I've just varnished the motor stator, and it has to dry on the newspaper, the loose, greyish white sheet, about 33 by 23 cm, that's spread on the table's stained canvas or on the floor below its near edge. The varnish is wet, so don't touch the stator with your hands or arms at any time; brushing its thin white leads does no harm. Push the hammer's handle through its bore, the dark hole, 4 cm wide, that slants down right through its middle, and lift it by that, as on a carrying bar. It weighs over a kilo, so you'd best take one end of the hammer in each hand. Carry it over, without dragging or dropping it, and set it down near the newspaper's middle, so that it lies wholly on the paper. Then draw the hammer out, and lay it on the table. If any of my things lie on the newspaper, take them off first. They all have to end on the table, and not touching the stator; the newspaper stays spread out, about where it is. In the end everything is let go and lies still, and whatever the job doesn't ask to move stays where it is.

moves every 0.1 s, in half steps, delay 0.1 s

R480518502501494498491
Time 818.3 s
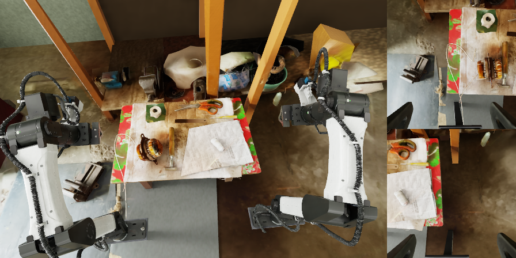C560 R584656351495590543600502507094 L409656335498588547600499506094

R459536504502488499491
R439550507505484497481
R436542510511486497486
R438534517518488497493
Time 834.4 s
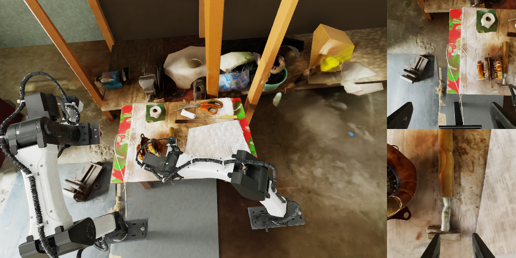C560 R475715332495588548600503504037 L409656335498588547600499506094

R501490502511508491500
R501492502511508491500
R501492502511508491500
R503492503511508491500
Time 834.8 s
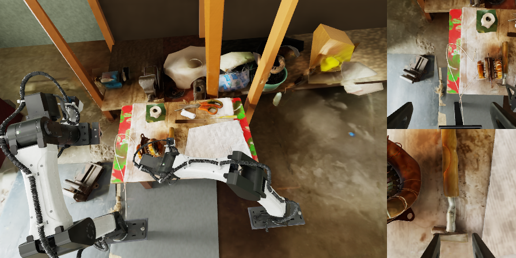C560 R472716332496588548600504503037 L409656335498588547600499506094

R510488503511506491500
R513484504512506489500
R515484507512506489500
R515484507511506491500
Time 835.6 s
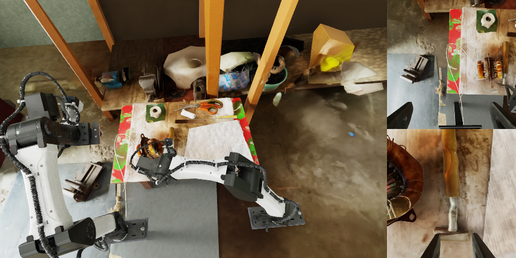C560 R472715332499586551600501501037 L409656335498588547600499506094

R508500502
hold
hold
hold
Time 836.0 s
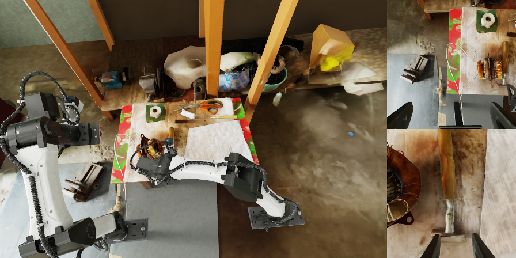C560 R473714333501585553600499500037 L409656335498588547600499506094

hold
hold
hold
hold
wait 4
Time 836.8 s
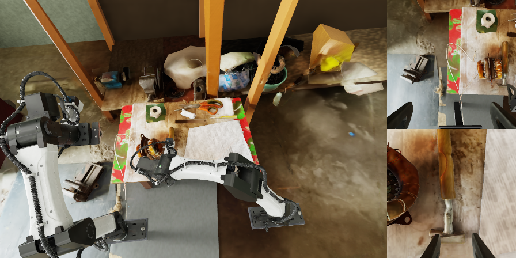C560 R473715332501585553600499500037 L409656335498588547600499506094

hold
R496498499
R490514505
R486528510498502501500
R486528510
R485536514
R482530518
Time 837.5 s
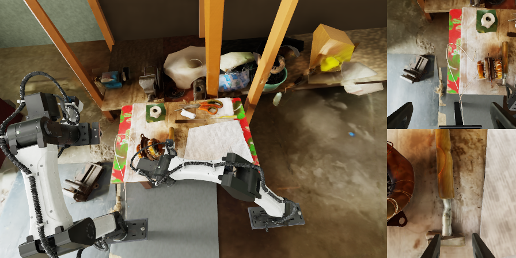C560 R474718332503585552600496500037 L409656335498588547600499506094

R480526519498500506500
R482522519498500506500
R485522521
R487522521
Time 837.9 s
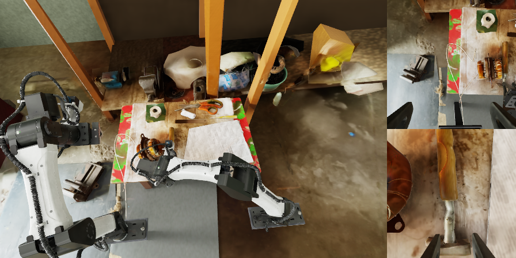C560 R472721333503585553600497499037 L409656335498588547600499506094

R490524520
R492526520
R492528519
R495526515
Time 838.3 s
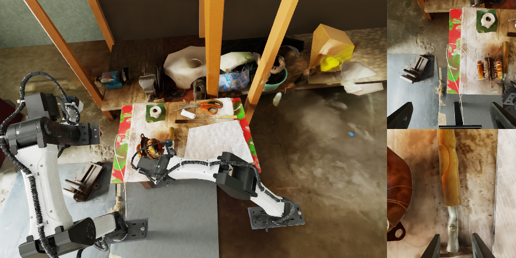C560 R471722335502585553600499499037 L409656335498588547600499506094

R497522511
R497518510
R498518508
R498518508
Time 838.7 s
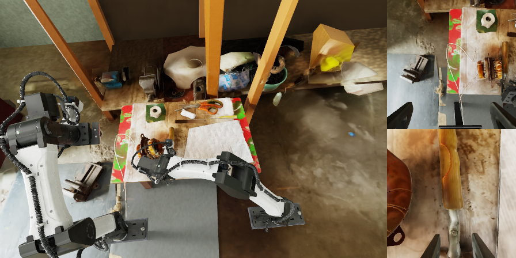C560 R471723336501585553600499499037 L409656335498588547600499506094

R498516508
R500514506
R499508504
hold
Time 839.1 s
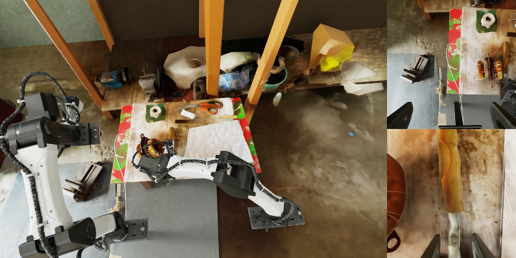C560 R471725337502585552600499499037 L409656335498588547600499506094

hold
hold
hold
hold
R500502500500500500487
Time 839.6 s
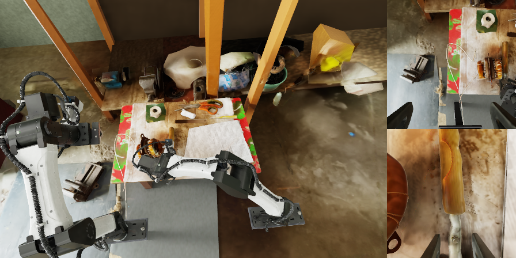C560 R471725337501586552600499499037 L409656335498588547600499506094

R500504500500500500487
R500504500500500500469
R500504500500500500475
R502502501498500499488
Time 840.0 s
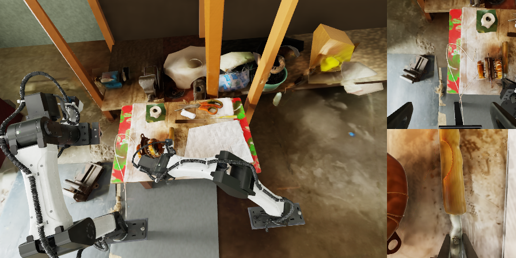C560 R471726337501586552600499499013 L409656335498588547600499506094

R502502501500500500488
R502502501500500500488
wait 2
R512476502
R522448503
R537424509499488496490
R549402517500478494490
R541400517501480496490
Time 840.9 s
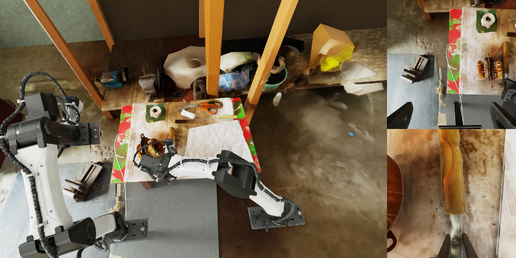C560 R473725337502586550600496503013 L409656335498588547600499506094

R533400521503472497490 L501512502502510499493
R525406520506462495490 L503524503504518499493
R528414519507452492490 L508540507507534498483
R525412527508448494490 L509542511514544496486
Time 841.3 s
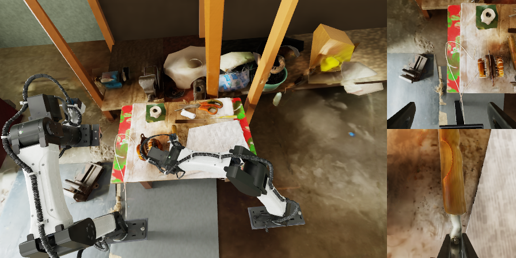C560 R481720339502588547598488517013 L409660335500589545600499503084

R515408532511446499490 L512540516520552496482
R509406534510444501490 L515540521524556497489
R507406533512444502490 L518540524524560497487
R505408533511444503490 L520538525526562495492
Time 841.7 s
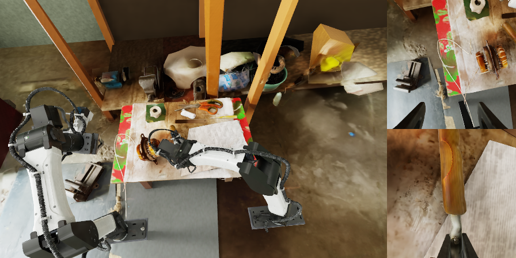C560 R488716342499590544589480542013 L409670335512589545598495483062

R508408530511442503490 L518538524526562495492
R508408530511442503490 L518542522525562495495
R506408529511442503490 L518546522523562494500
R505408531511442503490 L518552522521562492500
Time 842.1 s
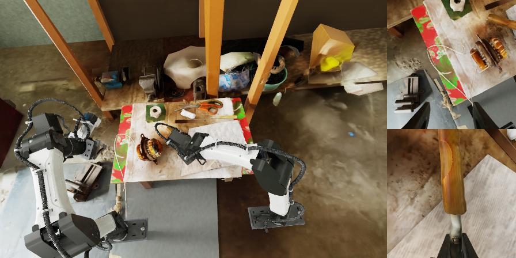C560 R494712345495591541573476564013 L410678336526585546590496457052

R506410529511442503490 L519554520521560492500
R509412526510442503490 L520554517521560492500
R512412522510442501490 L521552515521560492500
R515412519508440500490 L519552512520560489500
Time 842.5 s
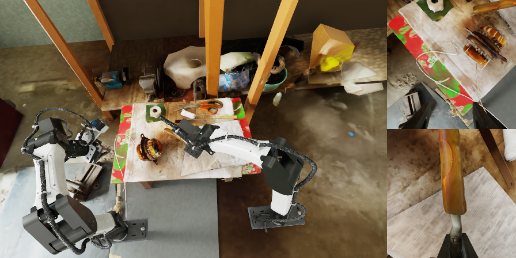C560 R498707350489592538552473581013 L411688339539582542575497434051

R518412516509440498490 L520554510520558489500
R518408516508440500490 L520556508519558487500
R514402517510440501490 L522556504519558487500
R511396520510440503490 L522554504517556486500
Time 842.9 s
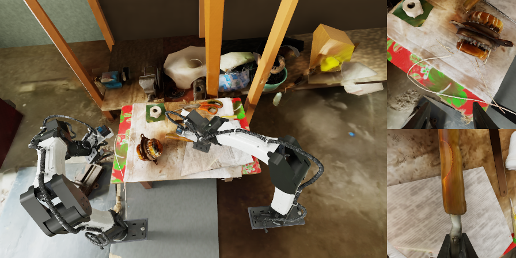C560 R505706353488594532527472592013 L412698341551579534554501416051

R509392519511440503490 L526558504519554487500
R509396517509442505490 L532558505518552489500
R504408507508454507490 L530540505516540488500
R501414504508458507490 L537534503514528490500
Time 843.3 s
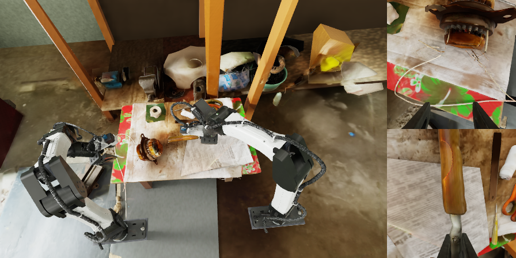C560 R509700357486595528501472596013 L413709342560577524531505405051

R498420501506462506490 L541530502512520489500
R495422503506464508490 L544532499508514488500
R494428505505472510490 L538526499505510489500
R484446497503480509490 L530514499502506488500
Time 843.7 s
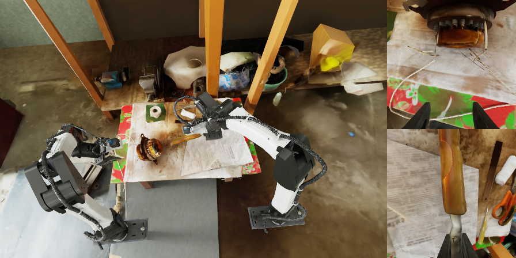C560 R511696358484595525484472595013 L416714343561576522521511403051

R475456492501488511490 L524506497500504487500
R467460492500492513490 L523502494498502487500
R462464495500494513490 L523502492496502484500
R460468494500494513490 L524502489496502484500
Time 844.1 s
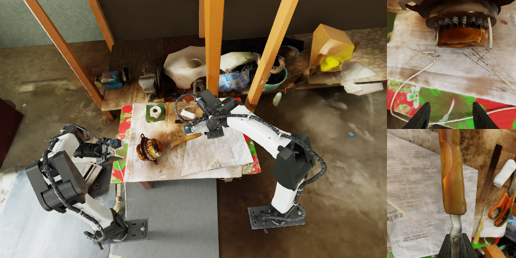C560 R511695359484596524479473594013 L417715344560576523520514403051

R459468492500494513490 L524502489494502484500
R459466490500494513490 L522500488496502486500
R465462491500496513490 L516498490495502490500
R469460493500496513490 L511496491495502494500
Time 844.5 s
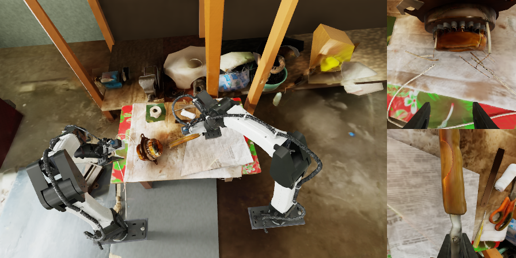C560 R509696359484596523477474594013 L419715344564574523520513403051

R473460494500496513490 L507498492495500496500
R475460492502498513490 L504498493
R475460492502498513490 L501500496
R475460492502498513490
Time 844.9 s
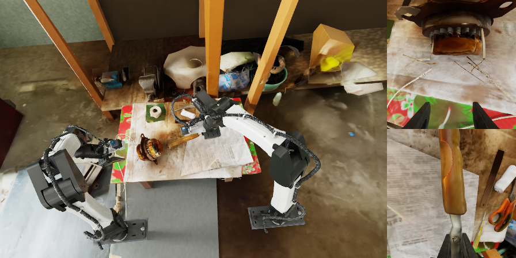C560 R508696359484596523477474594013 L420715343565572521520511403051

R477462493502498513490
R485470495501500511490
R495482496500502506490
R501484498
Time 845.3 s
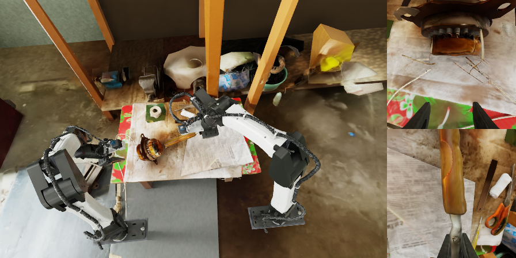C560 R505693358480595522476473593013 L420715343566572521520510403051

R502486499
R502486501
R502486501
R499488502
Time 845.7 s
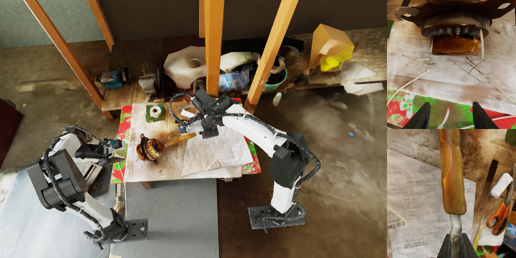C560 R505693358479595522477474594013 L420715343566572521520510403051

R499490502
R499494502
hold
hold
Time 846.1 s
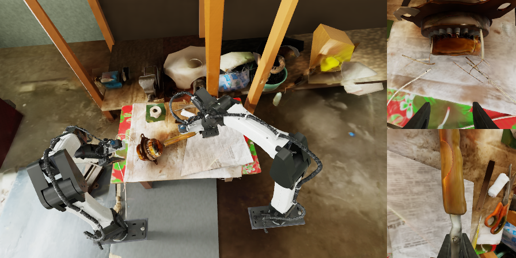C560 R505691358479595523478472594013 L420715343566572521520510403051

hold
R496502499
R490504499
R484506497
R480508496498498499490
R484512499
R485518502
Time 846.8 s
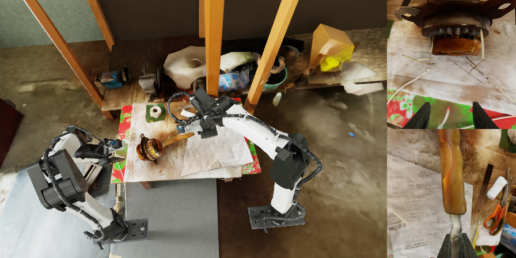C560 R503690357477594524477471593013 L420715343566572521520510403051

R485528500495502496490
R482534499493502496490
R480538498493502496490
R483540501494500494490
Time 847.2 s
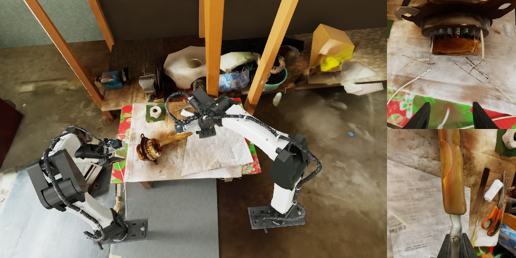C560 R501688356475594524478470593013 L420715343566572521520510403051

R489544503492500493490
R492544506492500491490
R494542506492500491490
R494542505492500491490
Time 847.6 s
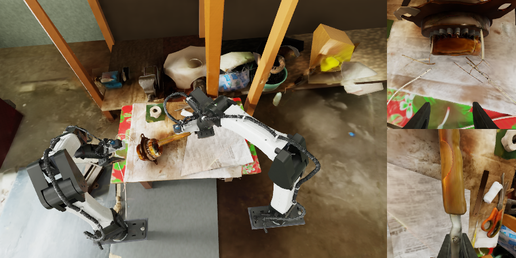C560 R500688356475594524478470593013 L420715343566572521520510403051

R495542503492500493490
R498538501494500494490
R494526498
R489516497
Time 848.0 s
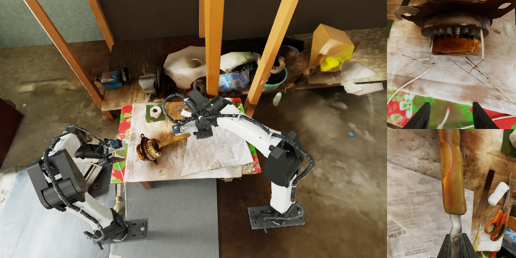C560 R499693357478595522478473594013 L420715343566573521520510403051

R484512497
R482514499498500499490
R480512502
R484506504
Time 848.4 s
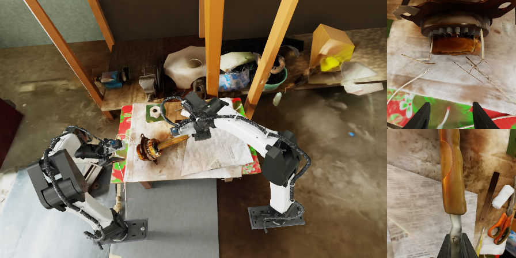C560 R498695356479596520477475594013 L420715343565573521520510403051

R484500504
R482500503
R478502504501502502490
R478504504
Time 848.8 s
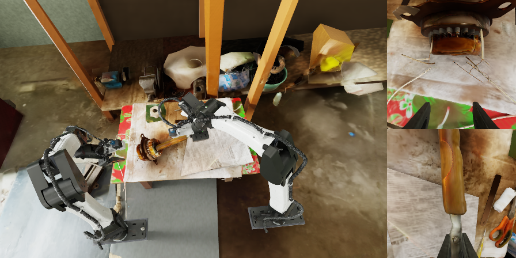C560 R496696355479596519477476594013 L420715343565573521520510403051

R478506504
R484502504
R484502506
R481500507501502502490
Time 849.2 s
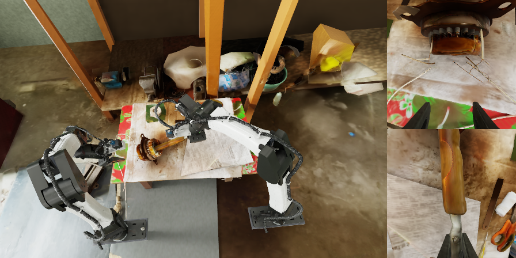C560 R493697354479596518477477595013 L420715343565573521520510403051

R479502508
R477504506
R479506502
R485504502
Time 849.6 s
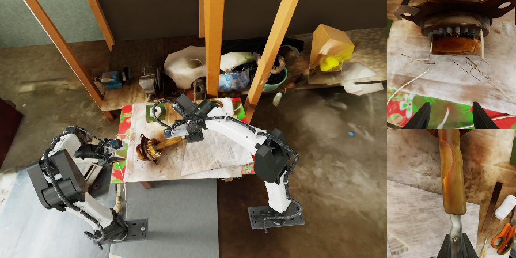C560 R491698355479596518478477595013 L420715343565573521520510403051

R484502504
R484502504
R480504504501500502490
R480506504
